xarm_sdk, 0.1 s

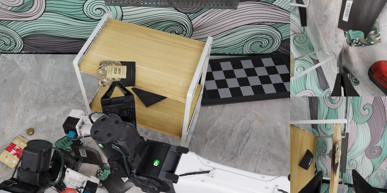R 300 60 348, 98 14 -16, 15 3 99, 55. L 271 185 76, 63 -43 -65, -53 36 -76, 3. Camera -126 0 924, 59 0 -81, 0 -100 0
right.set_servo_cartesian([300.1, 60.0, 347.8, 99.0, 0.7, 98.3])
right.set_gripper_position(522)
left.set_servo_cartesian([270.9, 185.3, 75.6, -130.2, 0.0, -124.2])
left.set_gripper_position(29)

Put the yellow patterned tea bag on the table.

right.set_servo_cartesian([318.3, 73.6, 348.5, 98.2, 0.4, 100.2])
right.set_gripper_position(518)
left.set_servo_cartesian([271.0, 185.2, 75.8, -130.2, -0.1, -124.2])
left.set_gripper_position(0)
